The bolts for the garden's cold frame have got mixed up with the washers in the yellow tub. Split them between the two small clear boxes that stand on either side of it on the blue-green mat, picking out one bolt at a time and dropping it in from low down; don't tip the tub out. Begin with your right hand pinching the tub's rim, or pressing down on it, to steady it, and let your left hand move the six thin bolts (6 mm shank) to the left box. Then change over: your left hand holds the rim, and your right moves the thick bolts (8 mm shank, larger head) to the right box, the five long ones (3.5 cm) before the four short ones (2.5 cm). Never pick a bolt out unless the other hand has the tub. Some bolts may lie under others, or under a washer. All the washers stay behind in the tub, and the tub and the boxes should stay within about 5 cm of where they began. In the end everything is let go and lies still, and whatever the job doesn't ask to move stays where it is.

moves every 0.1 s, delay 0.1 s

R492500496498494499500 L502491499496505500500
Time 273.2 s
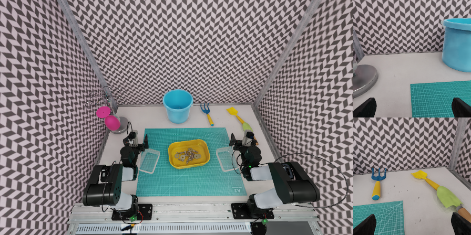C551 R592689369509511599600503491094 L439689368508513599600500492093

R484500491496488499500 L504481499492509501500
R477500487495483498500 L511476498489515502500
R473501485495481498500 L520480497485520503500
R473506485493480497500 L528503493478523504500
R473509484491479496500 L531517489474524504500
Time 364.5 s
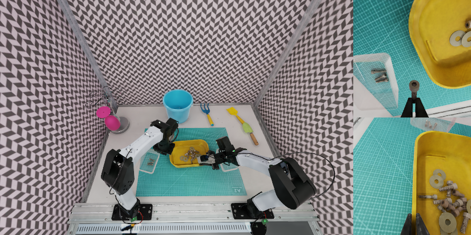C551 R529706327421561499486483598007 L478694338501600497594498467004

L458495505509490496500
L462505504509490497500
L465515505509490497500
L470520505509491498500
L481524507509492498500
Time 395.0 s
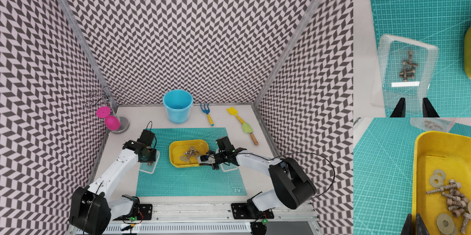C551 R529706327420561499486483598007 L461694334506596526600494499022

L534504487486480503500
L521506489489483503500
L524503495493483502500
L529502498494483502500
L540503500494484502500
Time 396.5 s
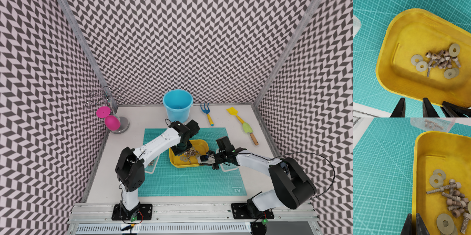C551 R529706327420561499486483598007 L505690339503599511587492548022

L525524491491486502500
L532529493491485501500
L526538491492488501500
L516540491493490501500
L508538492495492500500
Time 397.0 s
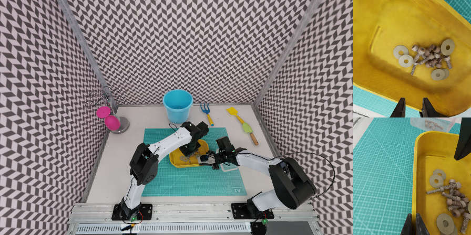C551 R529706327420561499486483598007 L515698340503600505578494562022

L504537492495494501500
L503533492495496502500
L503530493496498502500
L501527492496499502500
L499526491496500503500
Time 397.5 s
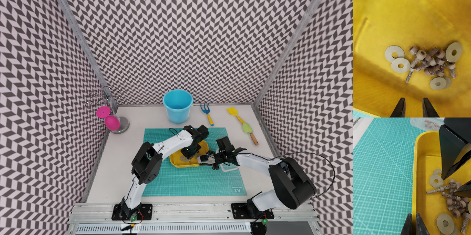C551 R529706327420561499486483598007 L517706340505600505574493567022

L499525491495501503500
L499525491495501503500
L498525490495501503500
L497526489495501504500
L497523490495501504500
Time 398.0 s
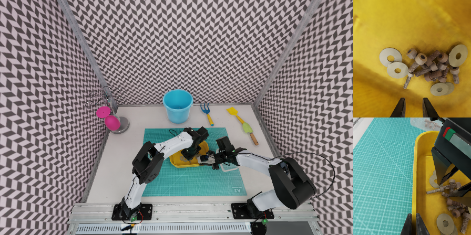C551 R529706327420561499486483598007 L518710340506600505574492567022

L497520490495501504500
L496517490495501504500
L495516489495501504500
L495516489495501504500
L495516489495501504500
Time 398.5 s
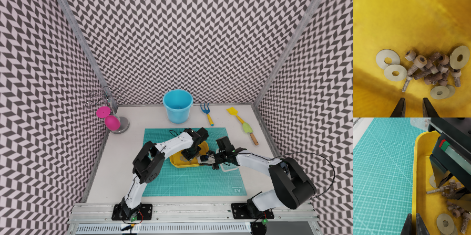C551 R529706327420561499486483598007 L518711341506600505574492567022

L495515489495501504500
L495515489495501504500
L495514489495501504500
L495514489495501504500
L495514489495501504500
L495514489495501504500
L495514489495501504500
L496513489495501504500
L497510491496501503500
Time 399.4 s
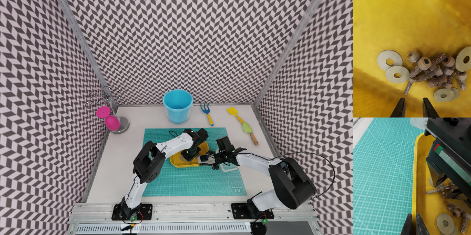C551 R529706327420561499486483598007 L518713340505600504574494567022

L498505493498501502500
L498501495
L499500496
L499499497
L499499497
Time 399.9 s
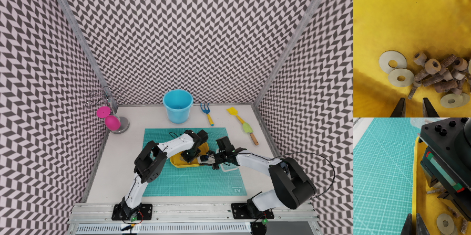C551 R529706327420561499486483598007 L517715339503600502574497567022

L499499497
L499499497
L499499497
L499499497
L499499498
L499499498
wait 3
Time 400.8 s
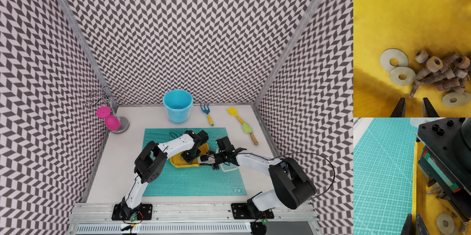C551 R529706327420561499486483598007 L517715338502600501574497567022

hold
L499503500
L500506499
L500509500
L502511502
L504511503
L504512504
L504511504
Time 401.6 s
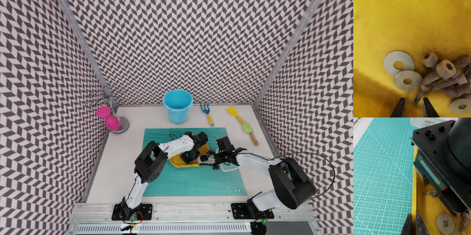C551 R529706327420561499486483598007 L516718337501600500575499567022

L503511503
L502510502
L502509501
L501509501499499500495
L501508500499499500495
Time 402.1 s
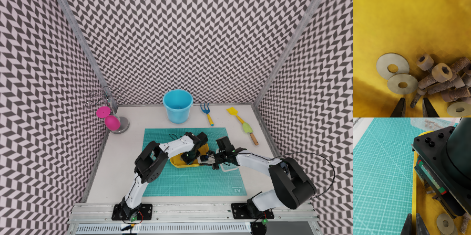C551 R529706327421561499485483598007 L517719338503600502575497567021

L501507501499499500492
L501506501499499500492
L501506500499499500493
L501506500499499500495
L501506500499500500495
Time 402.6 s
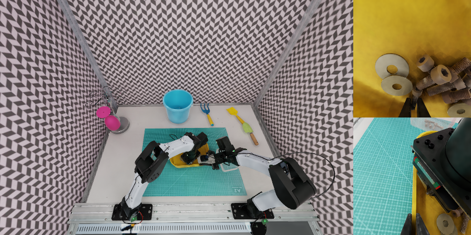C551 R529706327421561499485483598007 L517719338503600502575497567007

L501506500499500500495
L501506500
L501506500
L501506500499500500506
L501492500
L501478500
L500457501500502501500
L500437502502504501500
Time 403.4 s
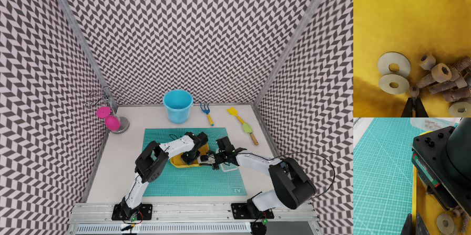C551 R529706327420561499485483598007 L517718337502600500575498567004

L487429501503507501500
L470428497504509502500
L454443495504509503500
L447456498505508502500
L443471501505507503500
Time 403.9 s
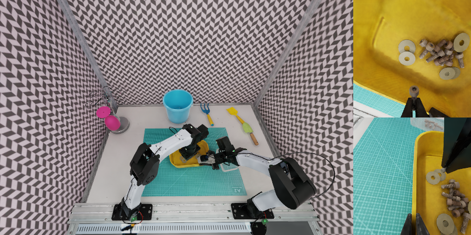C551 R529706327420561499485483598007 L512699336502600501579498561004

L458483503504506503500
L463486504505507501500
L461486505507507500500
L454485504507508499500
L466482509509506498500
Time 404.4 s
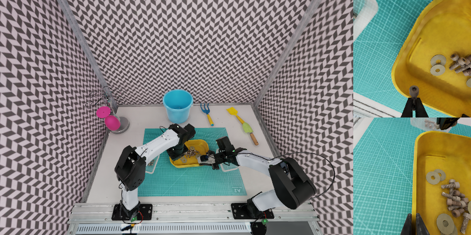C551 R529706327420561499485483598007 L495697333497600499583503556005

L468483510509507498500
L465486509509507499500
L456488506508508499500
L466486508509506499500
L467486509509507499500
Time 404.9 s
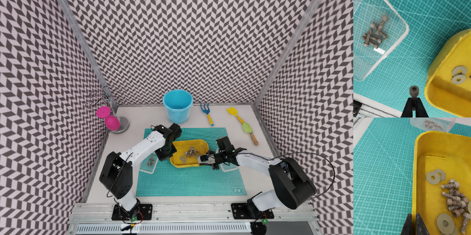C551 R529706327420561499485483598007 L480696333497600501585502552005

L465488508509508499500
L456490506508508500500
L466488507508506500500
L471496508509508500500
L471506507509509500500
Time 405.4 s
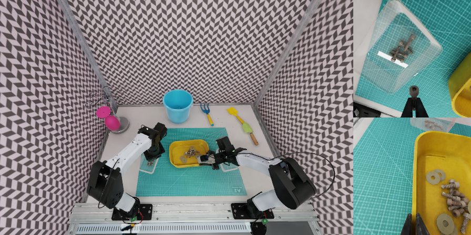C551 R529706327420561499485483598007 L466696333498600503588500548005

L464513506509509501500
L473516510510508500500
L486516514511508500500
L495515516511508500500
L497512516511506499500
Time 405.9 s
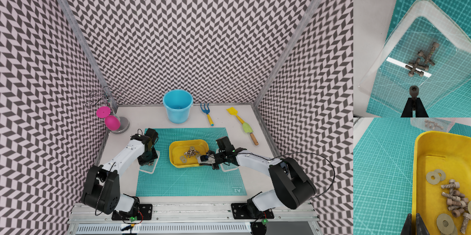C551 R529706327420561499485483598007 L457706330497600503591501541005

L497507516511504500500
L497505515510502500500
L497502515509501500500
L497502514508501500500
L497502513507500501500
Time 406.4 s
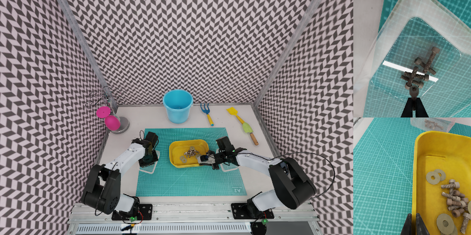C551 R529706327420561499485483598007 L457711331499600507593498536005

L496504512506500501500
L496504511506500501500
L496502510506500501500
L496499510506500501500
L496496511506500501500
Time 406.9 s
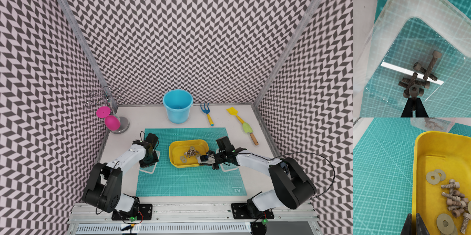C551 R529706327420561499485483598007 L457715331499600508593498536005

L496496510505500501500
L496495510505500501500
L496495509505500501500
L496495509505499501500
L496495509505499501500
L496495509505499501500
L495495509505499501500
L495495509505499501500
L496495508504500501500
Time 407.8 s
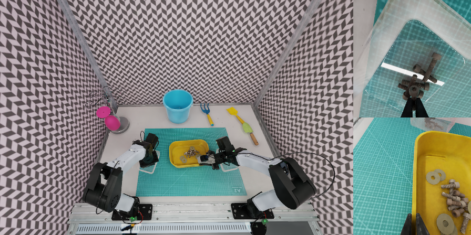C551 R529706327420561499486483598007 L457715332499600509593498536005

L497495507504500501500
L497495506504500501500
L497495506504500501500
L497495506504500501500
L497495506504500501500
L497495506504500501500
L498495506503500500500
L499496505
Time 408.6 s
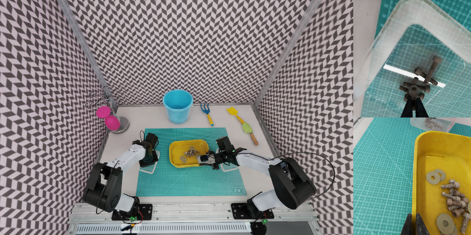C551 R529706327420561499486483598007 L456715333498599510593498536005

L499496503
L500496503
L500496503
L501496503
L501496502
L501496503
L501496503
L501496503
L501496502
L501496503
L501496502502500500514
L501496502502500500506
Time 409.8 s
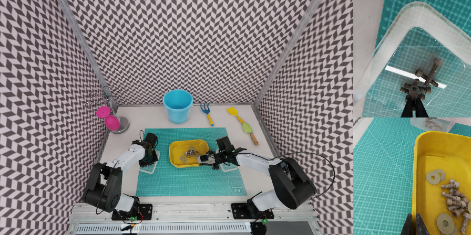C551 R529706327420561499486483598007 L456715333498599511593498536007

L501496502
L501496502
L501497502
L501498502
L501498502
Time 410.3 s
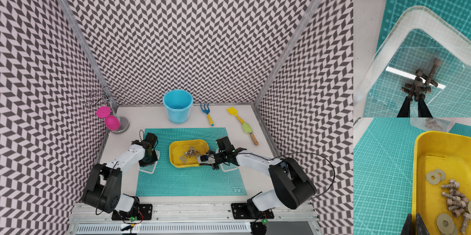C551 R529706327420561499486483598007 L455714334497599512593498536011

R500500499500500500517 L501488501
R500500500500500500517 L501478501
R500496499500500501511 L501469503505501500500
R498490501 L501464503509503501500
R497477500 L502466501512504501500
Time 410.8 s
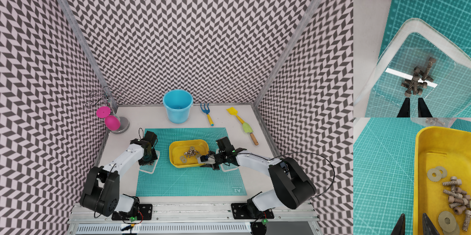C551 R529708326422562499486484598023 L455709335498599516593496536011

R497463500 L504468500512506502500
R497449501501499503500 L508472502512506502506
R495437504503499505500 L510476503511506503506
R494443503503499505500 L509481504509504502500
R495459507501503499500 L513482506511503502500
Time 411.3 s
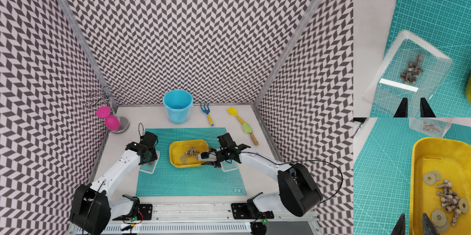C551 R530697327423564499487485598023 L458698334498595530596493529016

R496473512500508492500 L518482508513503501500
R497480520499513487500 L525483510515504500507
R496483524499515485500 L527485513517503499507
R497488526498517484500 L528490514517502499507
R498491527497517483500 L528494513517501499500
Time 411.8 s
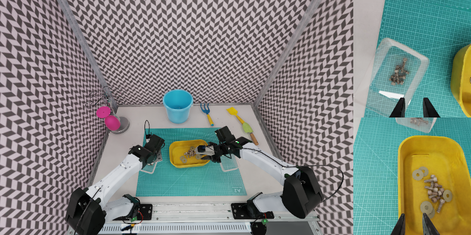C551 R529692332435576507497489599023 L465694335499590544598492519023

R499490527497517483495 L528496513518501498505
R499489527496517483495 L528496514518500497500
R499490526496518483492 L529496515519500497500
R499491525495518483495 L530495517519500496500
R499494523493517484500 L531499516519500496500
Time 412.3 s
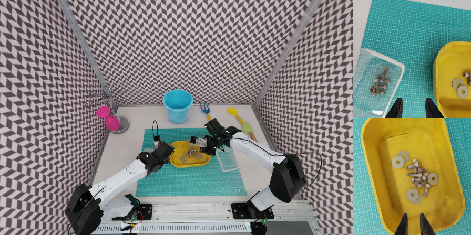C551 R529693343460591512516493599016 L476693338502580560599489511029

R499496522492517484500 L531502516518501496500
R500501518492516485500 L527506514518501496500
R499503513492515486500 L522506514517500495500
R499501507493512490500 L516504512514500495500
R497500504496507495500 L513500511511499496500
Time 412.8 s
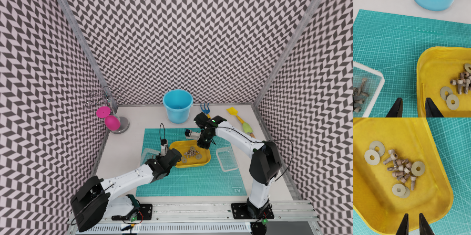C551 R530697352485599508534498594015 L484698340505568573599487506029

R496498501499504500500 L511498508508500496500
R494498501 L509500506506500498500
R491500502502500504500 L506503503504501499500
R491502502502499504500 L505504502
R489503504502499505500 L505505502
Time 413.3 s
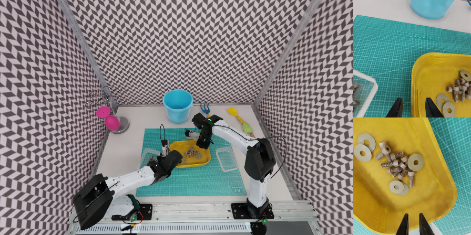C551 R532700352493600504539499592014 L486698342506563577598483506029

R488501505503499505500 L505504502
R487499506503499506500 L505503502
R488498505502499505500 L504502501
R488497505502499505500 L504502501
R488496504502499505500 L504502501
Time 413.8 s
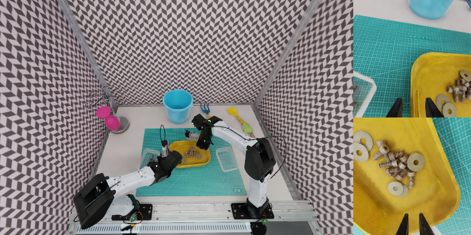C551 R532701352493600505540499592014 L486699342507562578598483505029

R488495504502499505500 L504502501
R488494504502499506500 L504502501
R488494505502499506500 L503503501
R488495504502499506500 L503502501
R488495504502499506500 L503502500
R488495504502499506500 L503501500
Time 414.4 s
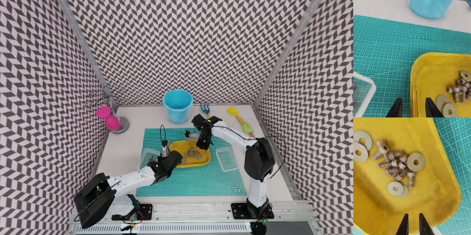C551 R532702352493600504540499592014 L486699343507562578598483505029

R488494504502499506500 L503501500
R488495504502499506500 L503501500
R489495503502499505500 L503501500
R489495502502499505500 L502501500
R490495502501499505500
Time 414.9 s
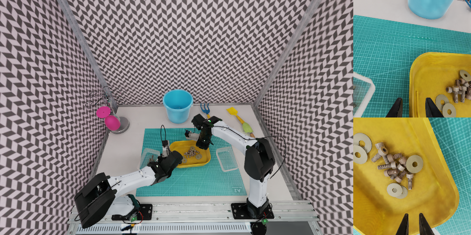C551 R531702352492600505540498592014 L487699343507562578598483505029

R490495501501499505500
R491495501501499504500
R491495501501499504500
R490495501501499505500
R490495501501499505500
R490495501501499504500
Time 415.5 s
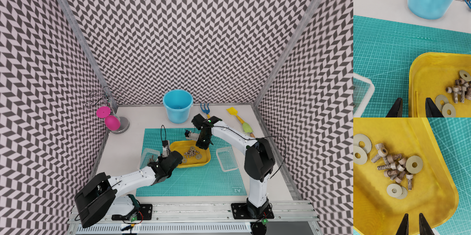C551 R531702353492600506540498592014 L487699343507562578598483504029

R491495501501499504500
R491495501501499504500
R491495501501499504500
R491495501501499504500
R491506500501499504500 L500508501
R492516499501499504500 L499515502
R494518499500499504500 L499515502
R495517500501499504500 L500512502
R493513504502500504500 L502507504501499497500
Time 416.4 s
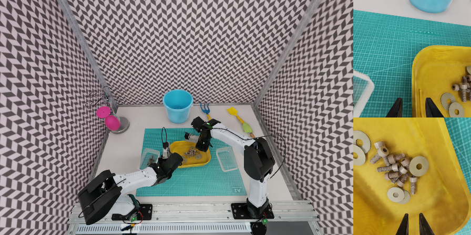C551 R531706351492600505539499592014 L486704342506563578599485504029

R494514503502500503500 L501507504501499497500
R494512503501500503500 L500507503
R495510503 L500505503
R495510502 L501501503
R496510502 L501499503
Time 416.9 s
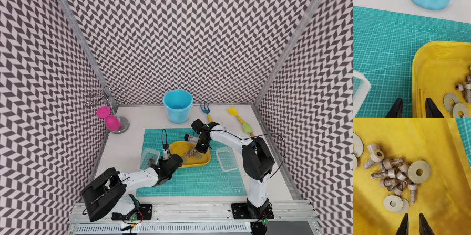C551 R530711352490599506539498592014 L487708342507562578599484504029

R496510501 L500498503
R496511501 L500498502
R497508501 L500498502
R497505501 L500498502
R497503501 L499498502
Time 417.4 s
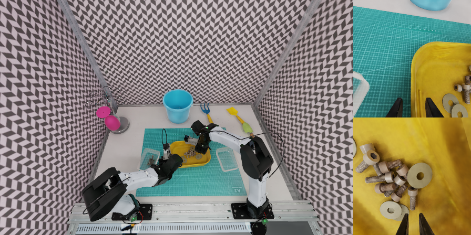C551 R530714352490599506539498592014 L487708343507562578599484504029

R497502500 L499498502500499499495
R497502500 L499498502500499499495
R497502499 L499498502500499499492
R497502500 L499498502500499499494
R497502499 L499498502
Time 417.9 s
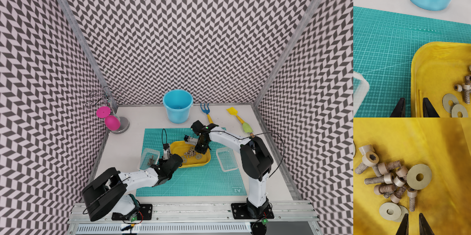C551 R530714352490599507539498592014 L487708343507562578599484504021

R498502499 L499498502
R498502499 L500498502
R498501499 L500498501
R497501500 L500498501500500499495
R497501500 L500498501500500499495
R497501500 L500498501500500499492
R497501500 L500498501500500499494
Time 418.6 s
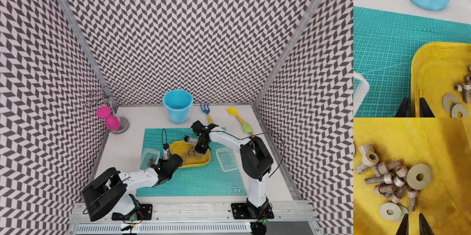C551 R530715352490599507539498592014 L487707343507562578599484504013

R497501500 L500499501500500499495
R498501500 L500499500500500500495
L500500500499500500495
L500500499499500500495
L500500499499501500495
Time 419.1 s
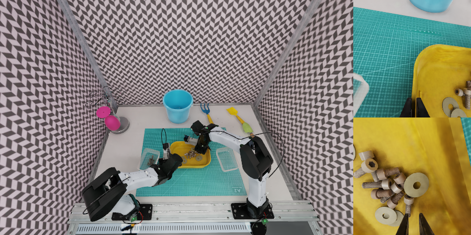C551 R529715352489599506539499592014 L487707343507561579598483505006

L500500499499501500495
L500500499499501500506
hold
hold
hold
hold
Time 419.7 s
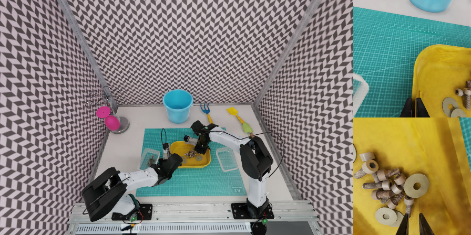C551 R529715352488599506539499592014 L487707343507561579598482504007

hold
hold
hold
R500502497
R501503495 L501499500
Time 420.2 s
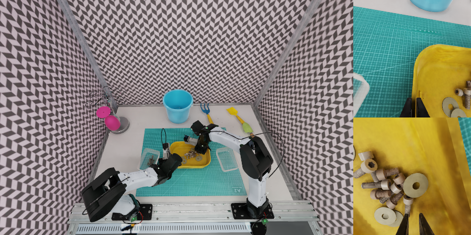C551 R529715352488599506539499592014 L487707343507562578598483504007

R502504493
R501502494
R498502497
R498505498
R498508498
